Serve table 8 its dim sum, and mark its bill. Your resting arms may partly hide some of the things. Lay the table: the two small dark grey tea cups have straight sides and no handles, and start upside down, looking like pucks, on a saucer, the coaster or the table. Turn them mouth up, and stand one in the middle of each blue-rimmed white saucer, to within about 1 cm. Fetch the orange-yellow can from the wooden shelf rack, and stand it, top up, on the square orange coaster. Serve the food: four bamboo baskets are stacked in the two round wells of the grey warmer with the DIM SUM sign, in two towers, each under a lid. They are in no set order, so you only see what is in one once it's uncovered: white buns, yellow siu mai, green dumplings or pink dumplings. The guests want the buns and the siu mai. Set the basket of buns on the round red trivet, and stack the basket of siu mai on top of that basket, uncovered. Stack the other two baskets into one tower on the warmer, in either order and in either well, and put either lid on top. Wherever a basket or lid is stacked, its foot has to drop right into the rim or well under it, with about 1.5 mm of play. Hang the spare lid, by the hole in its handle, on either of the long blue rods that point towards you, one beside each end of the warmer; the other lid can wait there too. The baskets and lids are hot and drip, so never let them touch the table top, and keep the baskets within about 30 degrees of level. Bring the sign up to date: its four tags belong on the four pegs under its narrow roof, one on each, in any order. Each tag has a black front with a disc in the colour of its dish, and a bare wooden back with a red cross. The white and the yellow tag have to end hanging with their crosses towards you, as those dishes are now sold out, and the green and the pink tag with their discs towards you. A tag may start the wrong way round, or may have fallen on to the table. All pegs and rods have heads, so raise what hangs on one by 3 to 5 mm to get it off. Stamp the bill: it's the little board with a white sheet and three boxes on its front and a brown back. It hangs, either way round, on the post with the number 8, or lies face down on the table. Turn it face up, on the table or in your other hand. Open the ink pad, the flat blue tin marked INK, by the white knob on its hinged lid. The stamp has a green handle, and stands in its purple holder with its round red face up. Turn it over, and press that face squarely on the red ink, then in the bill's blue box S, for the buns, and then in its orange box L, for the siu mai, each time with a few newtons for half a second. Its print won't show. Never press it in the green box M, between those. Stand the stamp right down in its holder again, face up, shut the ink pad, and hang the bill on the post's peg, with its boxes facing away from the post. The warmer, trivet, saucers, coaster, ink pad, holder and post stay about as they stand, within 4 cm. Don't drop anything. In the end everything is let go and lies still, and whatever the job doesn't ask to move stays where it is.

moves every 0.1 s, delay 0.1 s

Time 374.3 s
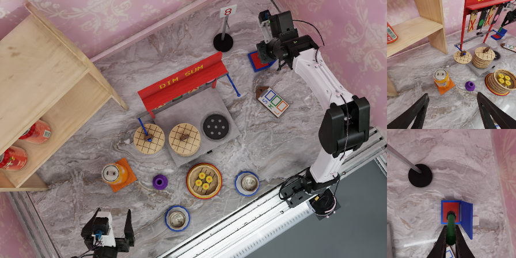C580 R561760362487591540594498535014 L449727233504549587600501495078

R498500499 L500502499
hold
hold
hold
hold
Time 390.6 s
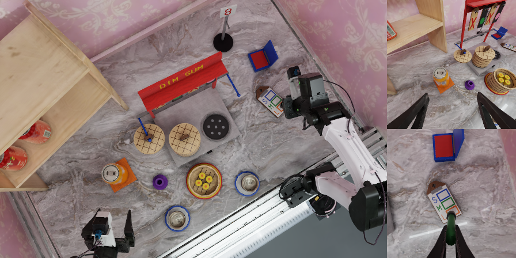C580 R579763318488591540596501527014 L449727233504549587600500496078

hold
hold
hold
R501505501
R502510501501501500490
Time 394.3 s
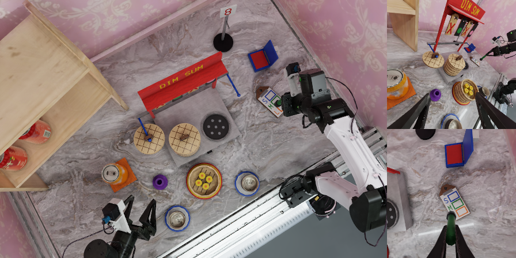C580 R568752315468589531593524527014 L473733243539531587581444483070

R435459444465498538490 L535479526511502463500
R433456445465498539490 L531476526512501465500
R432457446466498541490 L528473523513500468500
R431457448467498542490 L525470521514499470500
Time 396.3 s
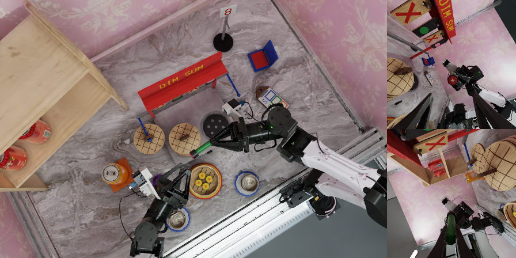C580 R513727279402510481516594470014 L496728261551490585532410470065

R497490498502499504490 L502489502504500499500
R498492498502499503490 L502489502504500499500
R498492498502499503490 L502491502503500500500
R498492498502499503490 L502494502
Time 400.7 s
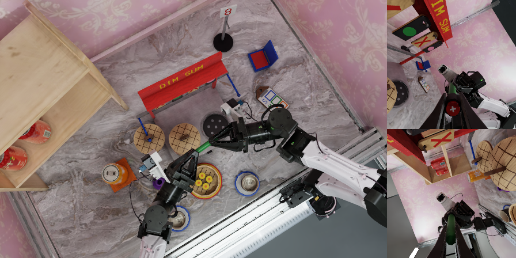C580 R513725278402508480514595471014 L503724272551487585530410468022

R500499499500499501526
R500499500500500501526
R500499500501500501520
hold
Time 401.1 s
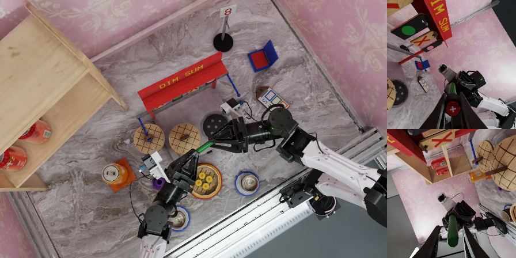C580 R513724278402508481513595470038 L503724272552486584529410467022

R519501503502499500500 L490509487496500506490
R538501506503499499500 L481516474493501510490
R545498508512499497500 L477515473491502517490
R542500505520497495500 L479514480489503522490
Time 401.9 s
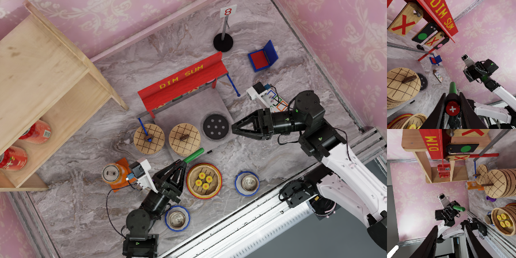C580 R529717286402518489518598504044 L493724265555512583554420476022

R530528501535496482507 L482539483475505533490
R532528502539496481505 L478543481473505536490
R533526504542496480514 L476543477472506539490
R534525505543496480512 L475545474471506542490
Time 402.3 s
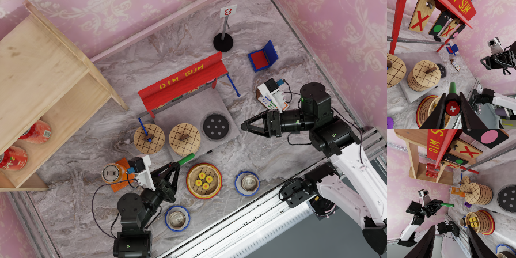C580 R537720289406535500532586540055 L488730263549543576576437486022

R534524506543496480512 L472545470470506543490
R534522508543496480507 L469542467470506544490
R533524508542496479509 L468540466471507544490
R533526509542495479506 L467539466472507545490
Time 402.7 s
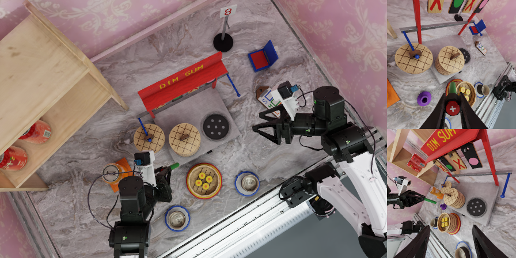C580 R548722293414547522545548575071 L480740259525577558596473494022

R530524509540495481509 L471539471477505536490
R528524510537496482506 L476538476483503527490
R520521507526496485500 L482529481489501517490
R512518505517496489500 L488523485493501511490
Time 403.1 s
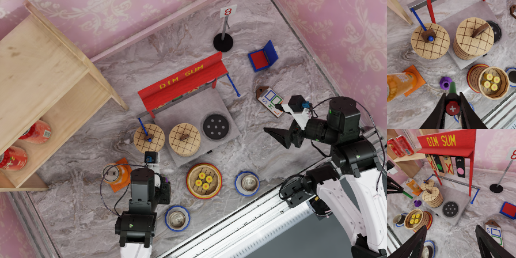C580 R556723295421547538549512586077 L475749255508588547600494493022

R507517504510497492500 L493519489495501507490
R506516502507497494500 L495516492496501505490
R504515501504498496500 L496512493497501504490
R503514500501498497500 L497509493497501504490
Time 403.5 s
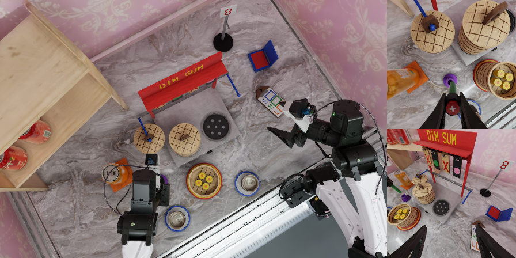C580 R558724297423547542548500588077 L474752254506589545600497493022

R501514499 L497507493497501504490
R501514499 L497506493497501504490
R501514499498499498500 L498506492496501503490
R501514499497499498500 L498506491496501503490
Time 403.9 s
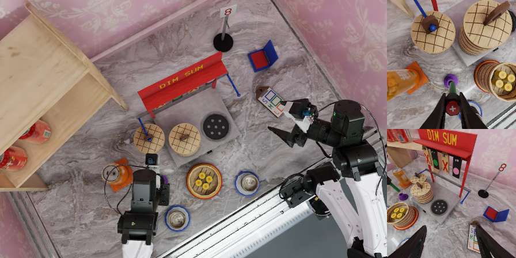C580 R558724297423547543547498588077 L474752255506589546600497493022

R501514499497499498500 L498506491496501503490
R501514499497499499500 L498506491496501503490
R501514499497500499500 L498506491496501503490
R501514499497500499500 L498506491496501503490
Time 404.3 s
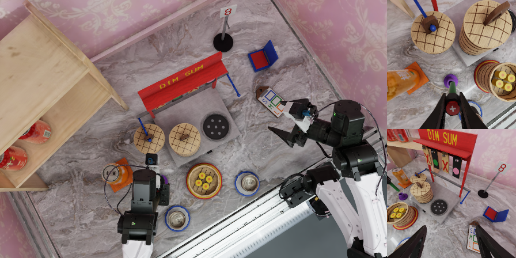C580 R558724297423547543547497588077 L474753254505589546600498492022

R500514498497499499500 L498506491496501503490
R500515498496499499500 L498505492496501502490
R500515498496499499500 L499503494497500501490
R500515498496499499500 L499502496
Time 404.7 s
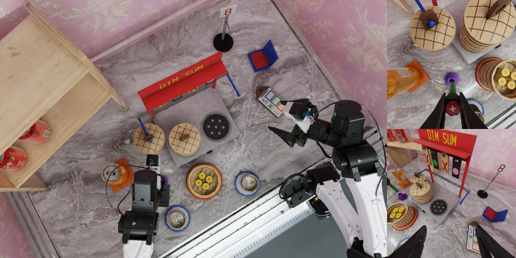C580 R558723297423547543547497588077 L473754253504590544600499492022

R500515498496499499500 L499502497
R500515498496499499500 L499501497
R500515498496499499500 L499501497
R500512498497499499500 L499501497
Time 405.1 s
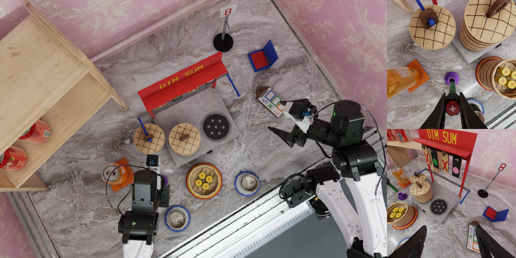C580 R558725297423548542547498588077 L473754253504590544600500492022

R500507499 L499501498
R500503500 L499501498
R500502500 L500501498
R500502499
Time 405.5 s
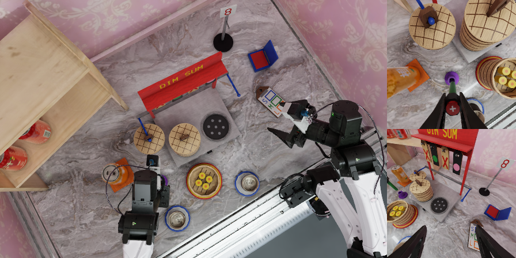C580 R558727297423549542547498588077 L473754253504590543600500492022

R499502499
R499502499
R499502499
R499502499 L500506501500500501490
R499502499 L499510504501500502490
R499502499 L499513505
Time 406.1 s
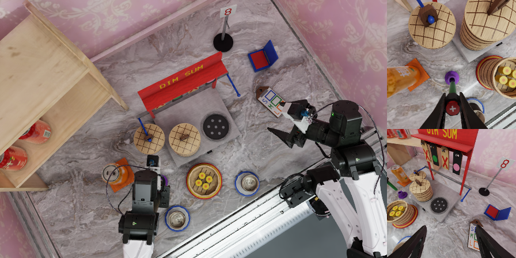C580 R558727297423549542547498588077 L473755252503591542600500491022

R499502499 L499511506
R500502499 L499505507
L500501506503500501490
L500499506
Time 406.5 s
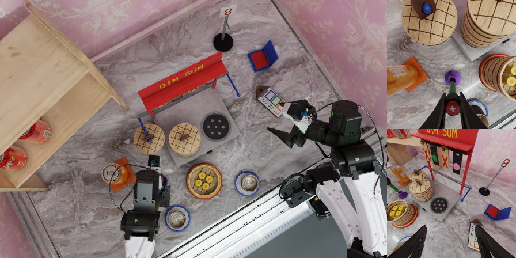C580 R558727297423549542547498588077 L473758252502591542600501492022

L500499505
L500499504
L500499504
L500499504
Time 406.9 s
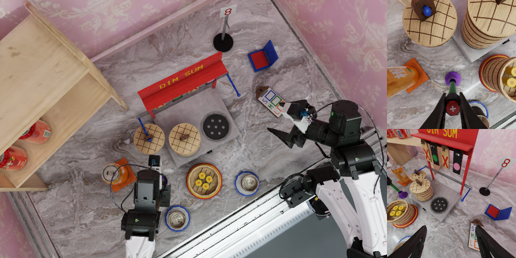C580 R558727296423549541547499588077 L473758253502591542600502491022

L500499504
L500499504
L500499503
L500499502
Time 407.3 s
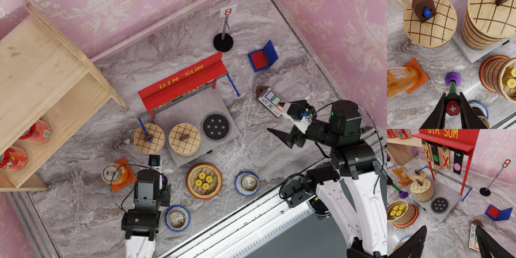C580 R558727296423549541546498589077 L473758253502590543600502492022

hold
hold
hold
L500503500
L500506500
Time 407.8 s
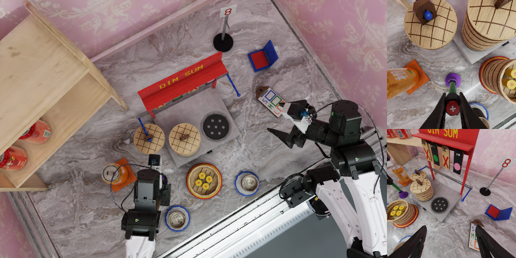C580 R558727296423549541546499589077 L473758254502590543600502492022

L500509500
L500510500
L500509501
L500506501
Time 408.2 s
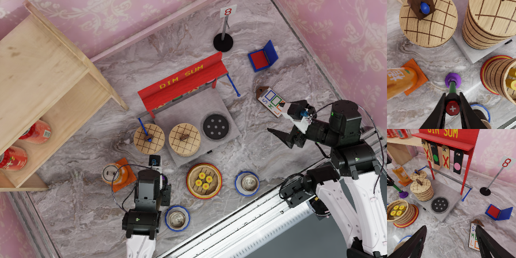C580 R558727296423549541546499589077 L473761253502590543600502492022

L500506502
L500507502
L500509501
L500509501
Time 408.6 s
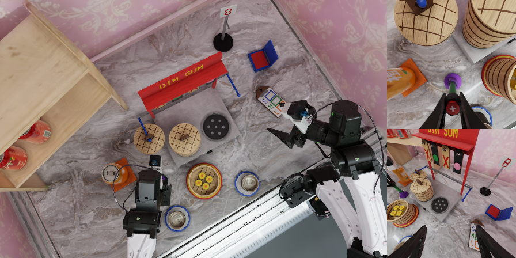C580 R558727296423549541546499589077 L473764253502590543600502492022

L500506502
L500505502
L500506502
L500506501
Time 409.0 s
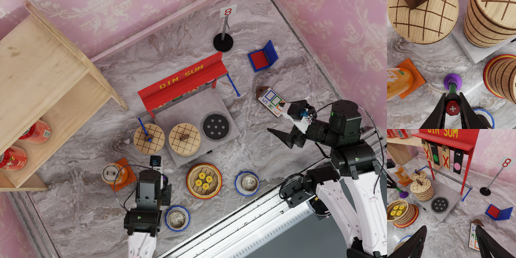C580 R558727296423549541546499589078 L473766253502590543600502492022

L500504501
hold
hold
hold
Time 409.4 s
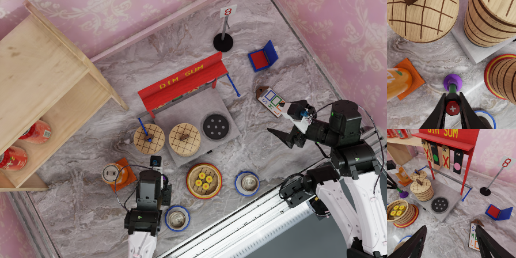C580 R558727296423549541546499589078 L473767253502590543600502492022

R507511517499504499490 L500500501500500500520
R515522534497508499490 L500500501500500500520
R525534554497513497478 L500500500500500500515
R529536564500515496483
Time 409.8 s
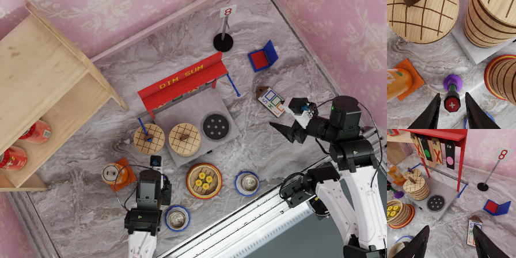C580 R563735304428554544555505584062 L473767254502590544600502492041

R530532568503516495474 L500482495501500500500
R531528571505517495483 L500465492
R532523578508518494474 L490453480507500499500
R534517582510519494483 L481447471512499498500
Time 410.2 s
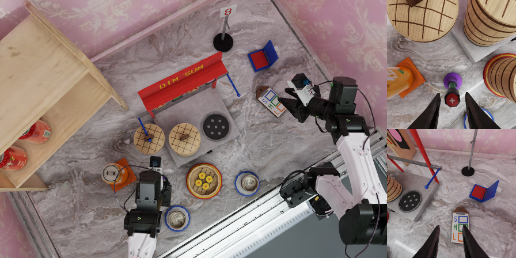C580 R573751323438561550568509573029 L473761253502589546600503491041

R534519582509519494478 L468446463521499497508
R535518582509519494487 L461449461525499497508
R523514572509515495487 L462453462527501497516
R511511560509511496495 L467453464527504497512
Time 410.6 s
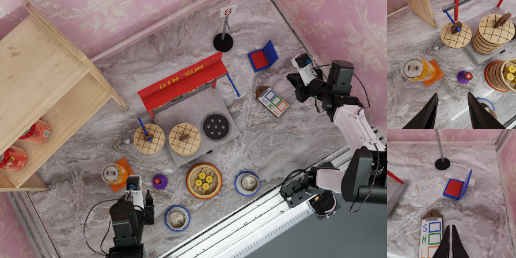C580 R582765343451566557579507561000 L457742242497572569600503502054

R502501543509507497500 L479461473522507498518
R498494533509505498500 L490469482518510499512
R495490526509503498500 L505479491513513498513
R494491524508502499500 L508485495510512498507
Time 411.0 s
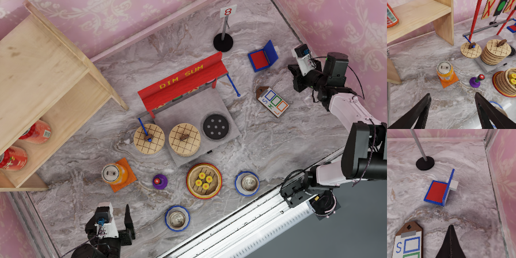C580 R583769350455565561582503557000 L447732234495557582600502505074

R496491520506502499500 L509486496508510498505
R497491516505502500500 L507487496508508499500
R498489514505502500500 L507489496506506499500
R498489513505502500500 L507490497505505499500
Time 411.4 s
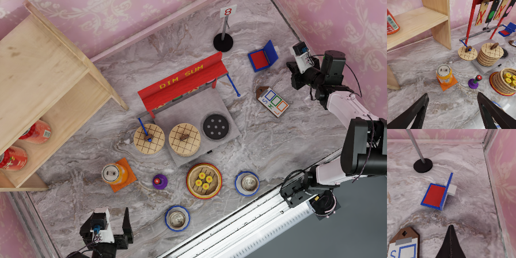C580 R582770352455565562582503557000 L446730233499552585600501501079

R498490512505501499500 L508493499503504499500
R498490512504501499500 L507494499503504499500
R498490511504501499500 L507494498502503499500
R498490511504501499500 L507494498502503499500
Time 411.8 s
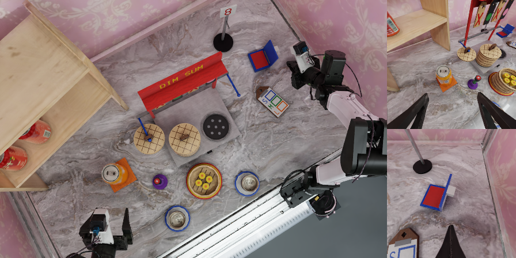C580 R582769353456564563583502556000 L447730233501552586600501499079

R498491510504501499500 L506494498502502499500
R498491510504501499500 L506494498502502499500
R497491510504501499500 L506494499502502499500
R497491510504501500500 L505494499502502499500
R497491510504501500500 L505494498502502499500
R498491510504501500500 L505494498502502499500
R498491510504501500500 L506493498503502500500
R498491510504501500500 L506493498503502500500
R498491510504501500500 L506494499502502499500
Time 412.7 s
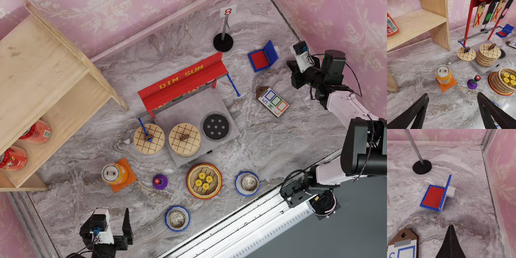C580 R582769353456564563583502556000 L447729233501552586600501499079

R498491510504501500500 L505495499502502499500
R498492509503501499500 L505495499502502499500
R498494507 L505494498502502499500
R500497504 L505494498502502499500
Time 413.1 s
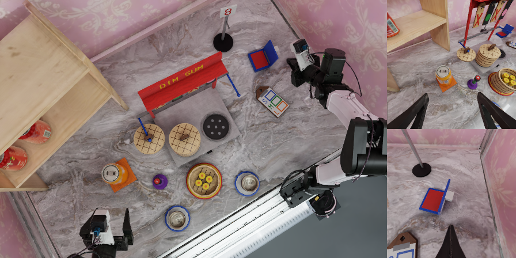C580 R582767355456563565583500556000 L447729233500551586600501499079

L505494499502502499500
L505494499502502499500
L505494499502502499500
L505494499502502499500
L505494499502502500500
L505494499502502499500
L505494498502502499500
L504494498502502499500
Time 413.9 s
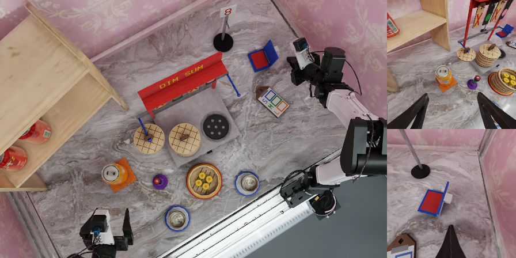C580 R582767355457563565583499555000 L447729233500551586600501499079

L505494499502502499500
R495505505 L505494499502502500500
R491509511500499501500 L505494499502502499500
R488513515 L505494499502502499500
R487512517 L504493498502502499500
R484504511503500501500 L505494499502502499500
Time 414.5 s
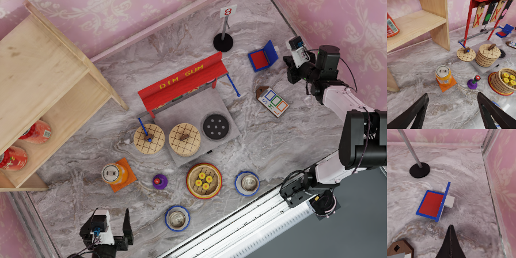C580 R579772359456564563583501556000 L447729233500551586600501499079

R481496505504501501500 L505494499502502499500
R479492499504501500500 L505493499503502500500
R478493494503501500500 L505493499503502500500
R479496491 L505493499503502500500
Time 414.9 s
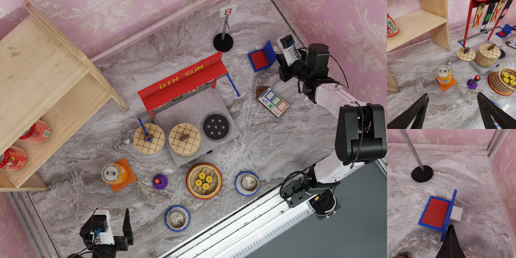C580 R571772360456563564582500557000 L447729233501551586600501499079

R480498488 L505494499502502499500
R481500489 L504494499502502499500
R482503489 L504494499502502499500
R484507491502502501500 L505493499503502500500
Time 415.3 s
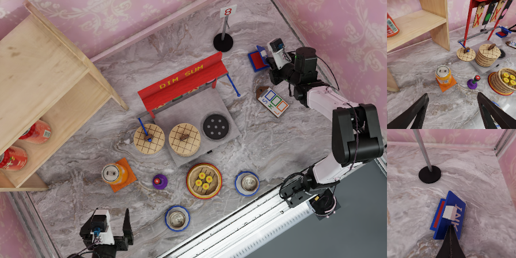C580 R564774357456563564582500557000 L447729233501551586600501499079

R486511492502502501500 L505493499503502500500
R491514494 L505493499503502499500
R495517495 L505494499502502499500
R498516495 L505494499502502499500
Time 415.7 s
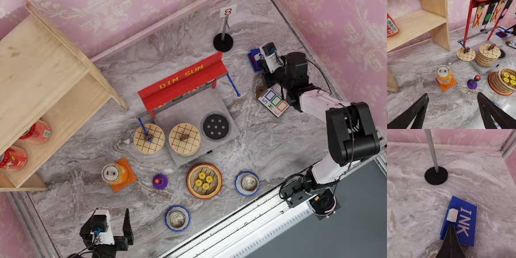C580 R559777356456562565582500557000 L447729233501551586600501499079

R499514496 L505493499503502500500
R501517492498501499500 L505493499503502500500
R504522489495501498500 L505494499502502499500
R504519489495501498500 L505494499502502499500
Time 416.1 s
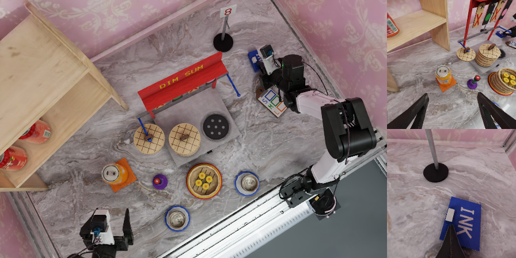C580 R559780355456562565583500556000 L447729233501551586600501499079

R504515490496501499500 L505494499502502499500
R504514490496501499500 L505493499503502500500
R504514489496500499500 L505493499503502500500
R505498490499500499500 L505493499503502500500
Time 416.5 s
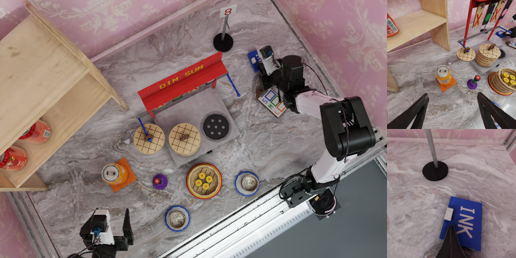C580 R559780356456562565583500556000 L447729233501551586600501499079

R505482490501500500500 L504494499502502499500
R508477487 L504494499502502499500
R509474485 L504495499502502499500
R509483485 L504494499
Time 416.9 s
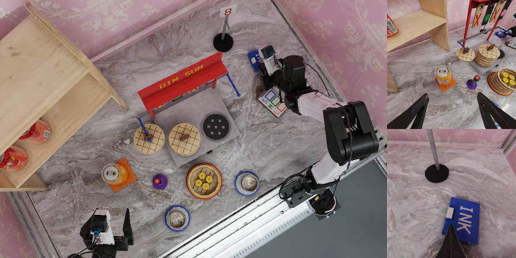C580 R559774354456560567583499556000 L447729233501551586600501498079

R509494484 L504494499
R509500484496499499500 L503495499
R509499485497499499500 L503495499
R507497487 L503495499
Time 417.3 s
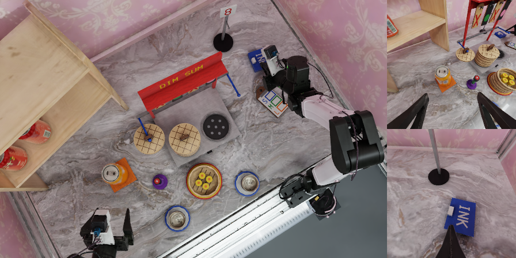C580 R561772352456561566583500556000 L447729233501551586600501498079

R506498490 L503495499
R505500491 L503495499
R505501492 L503496499
R505500492 L502496499
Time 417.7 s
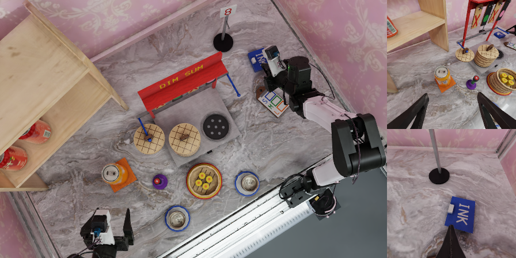C580 R561771351456561566583500556000 L448729233502551586600500497079

R505500493 L502496499
R505500493 L502496499
R504500493 L502496499
R504500493 L502496499
R504500493 L502496499
R504500493 L502496499
R504500493 L501497499
R503499494 L500497500
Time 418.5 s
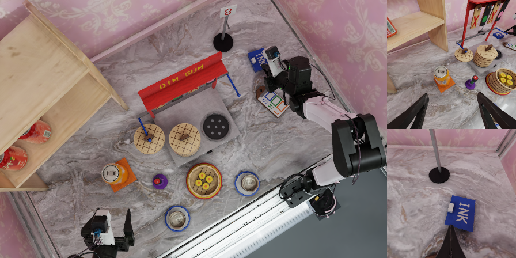C580 R562771350456562565583500556000 L448729233503550586600500497079

R502499496 L500497500
R501499498 L500497500
L500497500
L500497500
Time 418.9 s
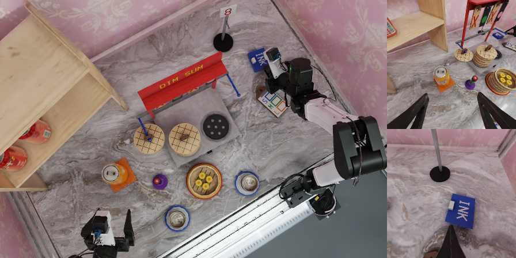C580 R562771350456562565583500556000 L448729233503550586600499497079

L500497500
L500497500
L499497500
L499498500
L500498500
L500499501
hold
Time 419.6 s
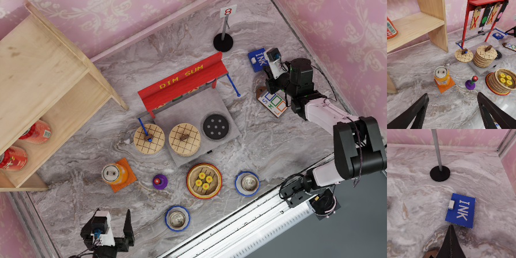C580 R562771349456562564582500557001 L448728233503550587600500497079

R502495495494499494514
R504490490489497488512
R508488483483496482524
R512490476478495478515
R517506462469495473526
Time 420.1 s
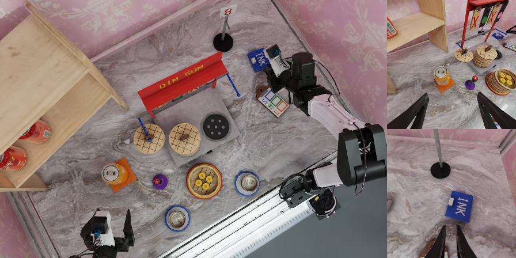C580 R564765348461572558581496559026 L448728233503550587600500497079

R520519450462494469518
R522520444460493467527
R525519442458493466518
R529516438458493465525
